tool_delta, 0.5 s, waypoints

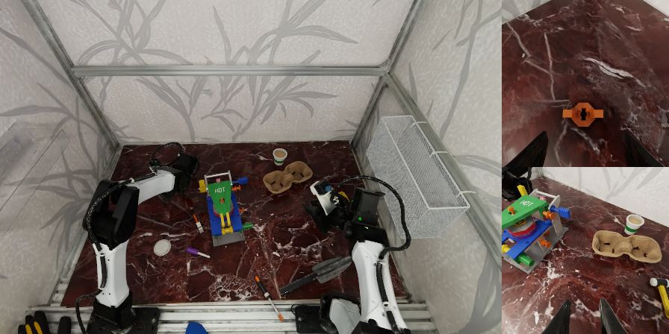R 185 692 405, -55 50 66, 77 0 64, 30. L -338 833 581, -55 71 44, 62 -1 79, 72. Camera 892, 0 78 63, 100 0 0

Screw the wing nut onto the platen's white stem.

R500500500500500500501 L496498502500499501501
